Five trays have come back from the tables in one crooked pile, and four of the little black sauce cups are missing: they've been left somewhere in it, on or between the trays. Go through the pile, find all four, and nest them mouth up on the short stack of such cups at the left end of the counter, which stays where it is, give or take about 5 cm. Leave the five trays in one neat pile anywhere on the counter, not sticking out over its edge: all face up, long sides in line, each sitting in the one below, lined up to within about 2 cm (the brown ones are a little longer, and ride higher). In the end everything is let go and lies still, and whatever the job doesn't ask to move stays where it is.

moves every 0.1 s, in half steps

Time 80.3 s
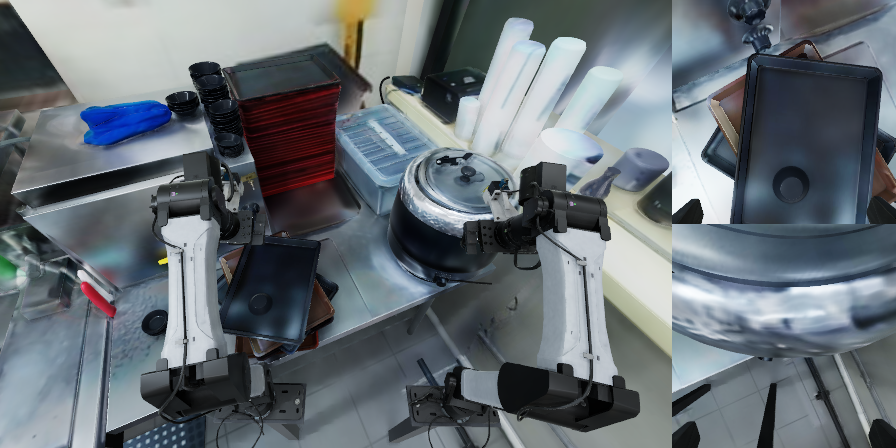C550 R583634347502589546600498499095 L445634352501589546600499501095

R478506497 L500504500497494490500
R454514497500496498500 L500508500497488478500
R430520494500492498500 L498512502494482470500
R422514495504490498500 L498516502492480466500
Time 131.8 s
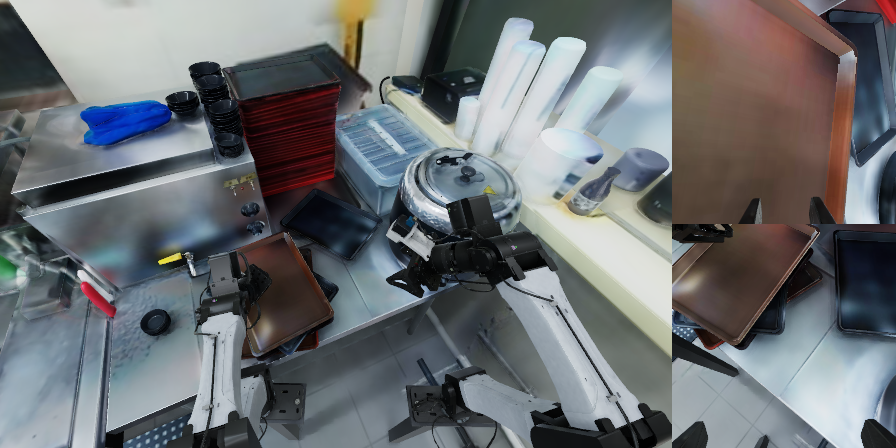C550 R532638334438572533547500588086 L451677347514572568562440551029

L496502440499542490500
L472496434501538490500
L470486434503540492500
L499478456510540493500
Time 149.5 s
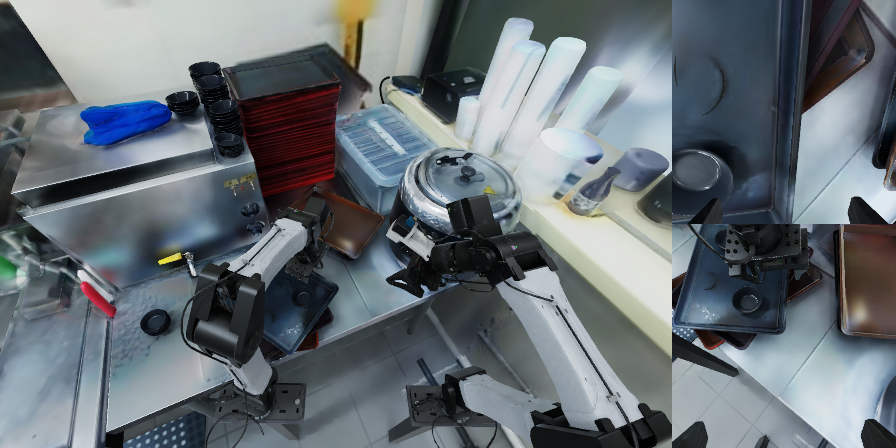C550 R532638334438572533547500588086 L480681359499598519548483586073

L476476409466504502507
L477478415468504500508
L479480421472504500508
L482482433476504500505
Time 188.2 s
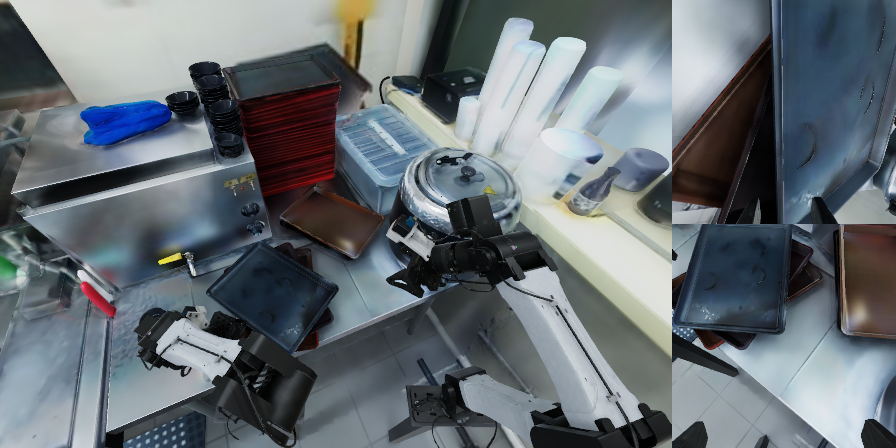C550 R532638334438572533547500588086 L441687318532578554542438566030

L516530523508498497500
L520540529508498497500
L514536533508496499500
L500524534508494501495
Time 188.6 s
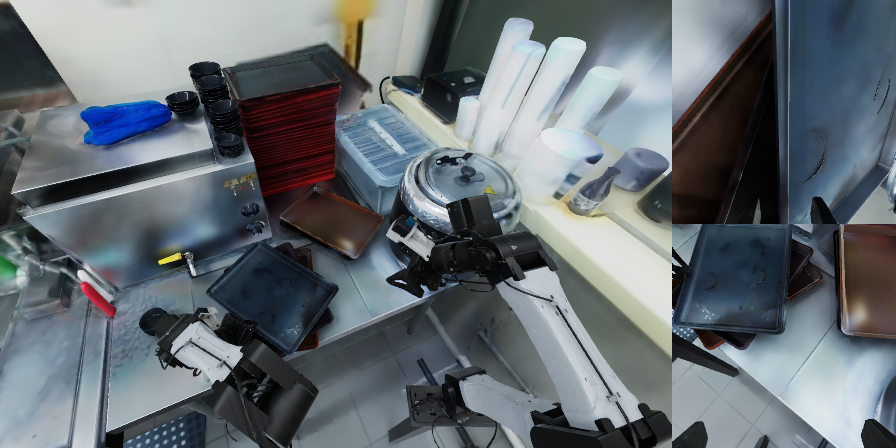C550 R532638334438572533547500588086 L445693320534577554542436565029

L496516530506494502495
L492508525506494502493
L493504520506494502500
L493502514506496502494
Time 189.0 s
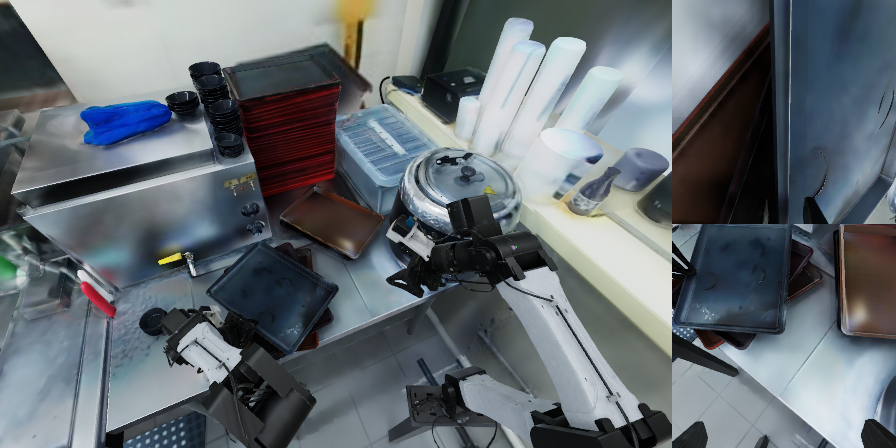C550 R532638334438572533547500588086 L445696323533577555541436565021

L497500512
L497498508504498500494
L499498508
L498496506
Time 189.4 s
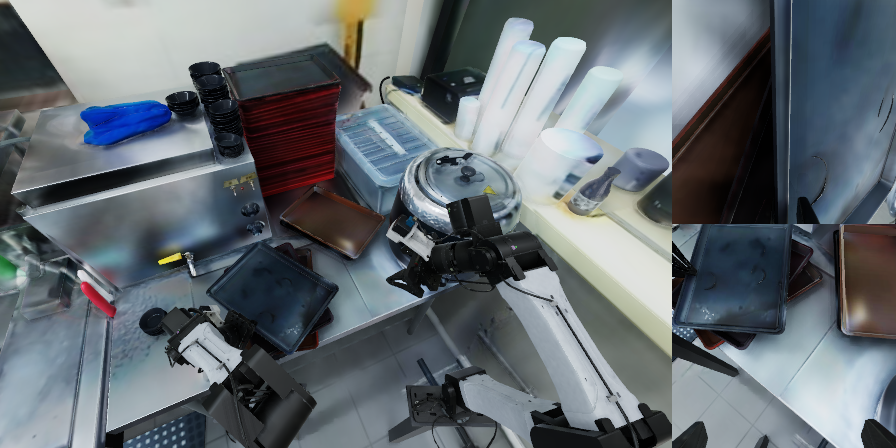C550 R532638334438572533547500588086 L445696323532577556541436565015

L498496506
L500498506
L500496506
L500496506504500500485
L500496506504500500485
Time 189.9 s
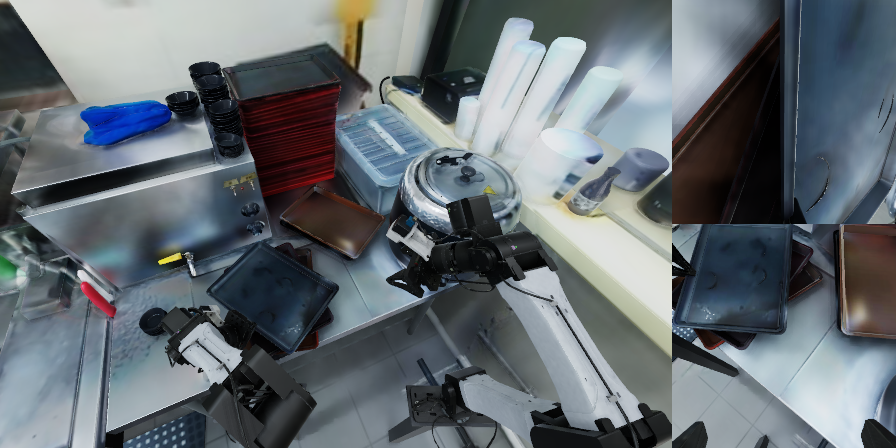C550 R532638334438572533547500588086 L445696323532577556541436565003

L500498504
L498496506
L499494508
L497492508
L514470507504504496498
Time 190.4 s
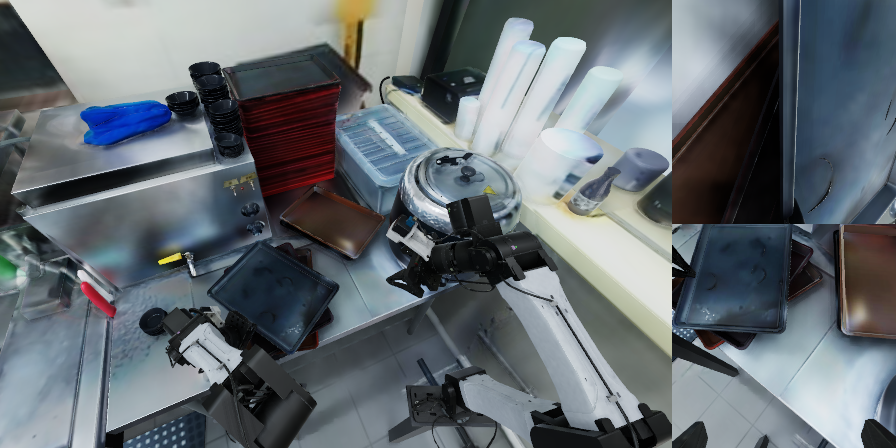C550 R532638334438572533547500588086 L445696323532577555540436566002

L532446504503506492498
L545430515506512494498
L546424529510516497498
L553436541510514497498
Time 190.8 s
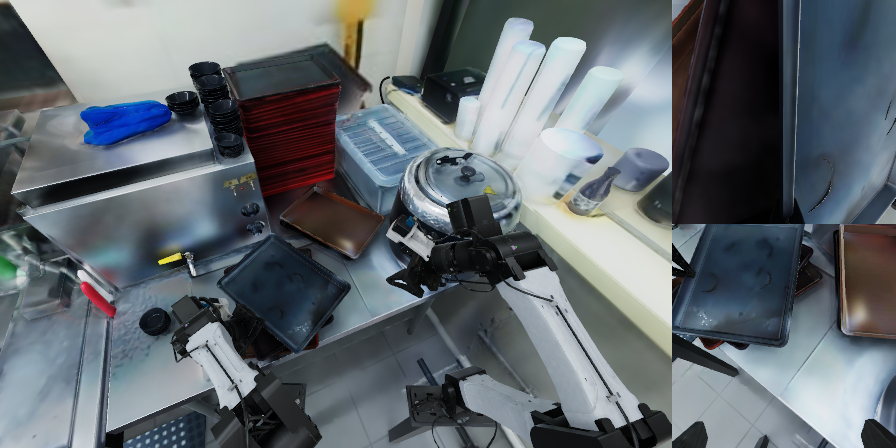C550 R532638334438572533547500588086 L453689324537577553546436561002

L553446547508510497498
L550450557508502499498
L539448572510496501498
L530442588514486503498
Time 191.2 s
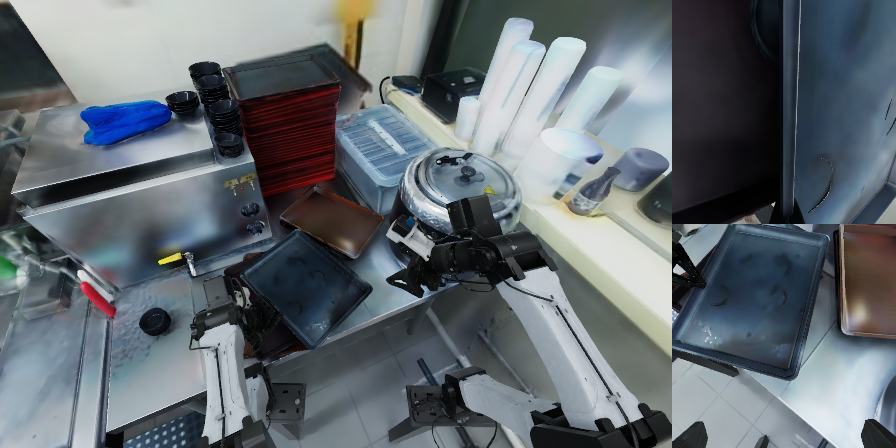C550 R532638334438572533547500588086 L465686328543577546551437558002

L526436601518476503498
L512442589520476503498
L512438595522470501498
L515434603522468501498
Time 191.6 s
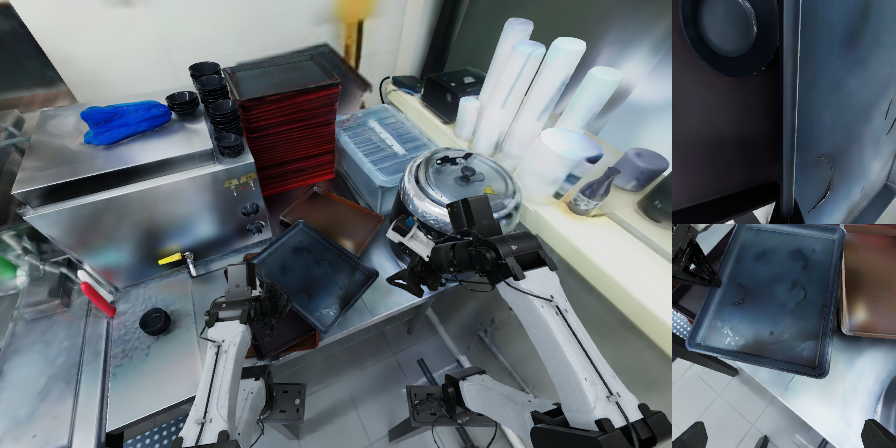C550 R532638334438572533547500588086 L470683335539578548548438562002

L521430603524470500498
L527424612526470498498
L528424616528464498498
L525424611528468498498
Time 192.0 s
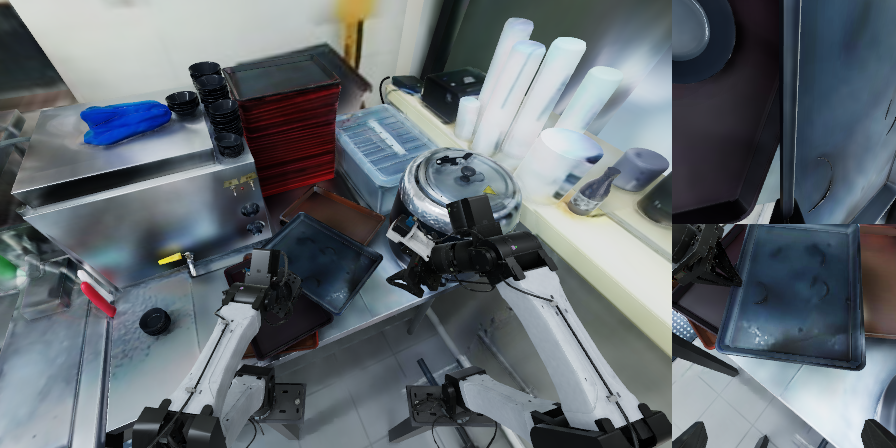C550 R532638334438572533547500588086 L476681344534580550544440567002

L529424614528466496498
L530424618528464496498
L523430603528472496498
L527434607530474494498
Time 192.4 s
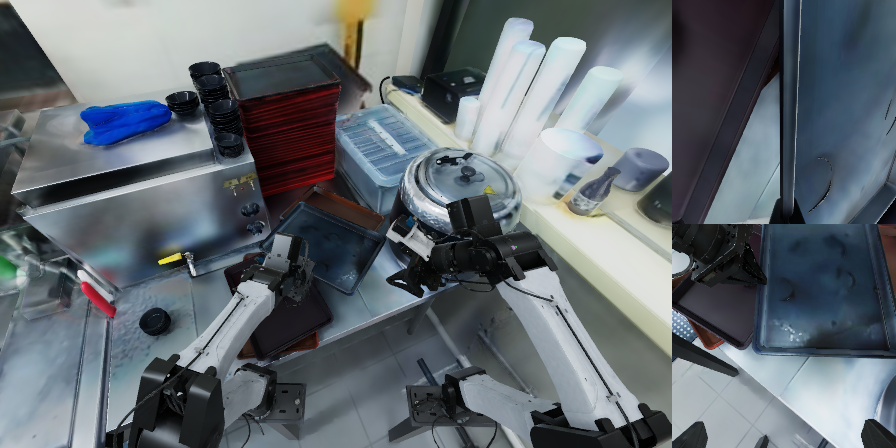C550 R532638334438572533547500588086 L482678353528580553537440571002

L529436610532472494498
L533438612530474494498
L539448616530482494498
L538458620530486494498
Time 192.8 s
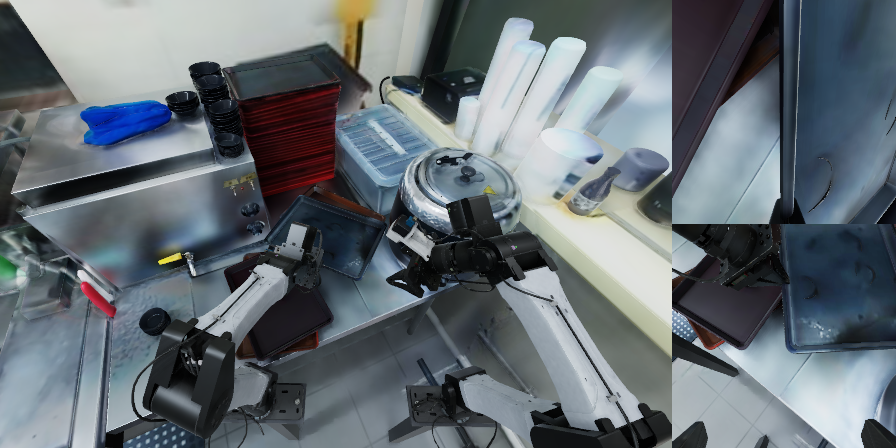C550 R532638334438572533547500588086 L487678362524580556531439573002

L542470624528488494498
L535466604528492494498
L537464606528496494498
L537460612528500496498
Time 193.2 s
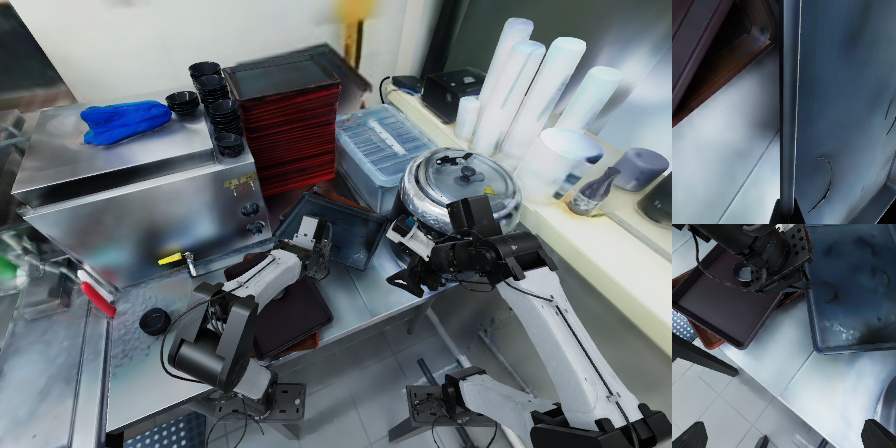C550 R532638334438572533547500588086 L491683372522580555530440574002

L544466625526502496498
L535468632526514496498
L522468631526524496498
L515462615526528496498
